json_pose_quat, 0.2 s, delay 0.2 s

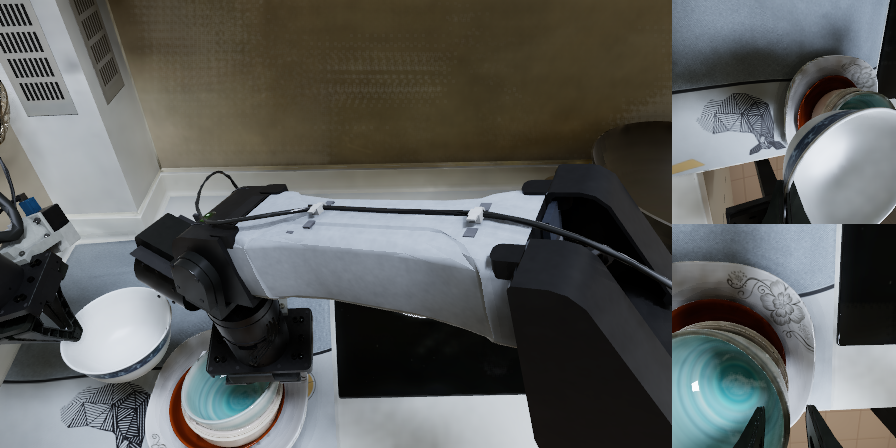R 222 61 101, 21 -4 -98, -1 -100 4, 29. L 232 273 168, 15 -33 -93, 1 -94 34, 3. Camera -64 -11 569, 75 0 -66, -2 -100 -2
{"right": {"position": [0.222, 0.061, 0.101], "rotation": [0.022, 0.994, -0.003, 0.107], "gripper": 0.029}, "left": {"position": [0.232, 0.273, 0.168], "rotation": [0.170, 0.983, 0.016, 0.073], "gripper": 0.003}}

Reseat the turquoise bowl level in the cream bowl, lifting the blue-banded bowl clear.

{"right": {"position": [0.221, 0.060, 0.098], "rotation": [0.022, 0.994, 0.000, 0.102]}, "left": {"gripper": 0.000}}
